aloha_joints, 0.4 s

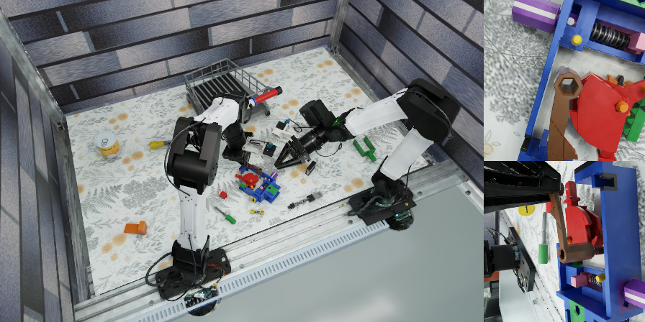R joints 31 82 29 5 -52 40, 189 -38 84, -6 89 -45, 17 -44 -88, 20. L joints -39 108 82 -63 15 95, 246 52 69, -16 -20 -97, -73 69 -2, 9. Camera -344 303 955, 55 -22 -81, -38 -92 0
[-0.678, 1.894, 1.430, -1.103, 0.270, 1.653, 0.10, 0.535, 1.437, 0.513, 0.079, -0.916, 0.692, 0.21]

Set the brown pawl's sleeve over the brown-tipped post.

[-0.689, 1.915, 1.430, -1.096, 0.268, 1.646, 0.05, 0.535, 1.437, 0.513, 0.079, -0.916, 0.692, 0.21]
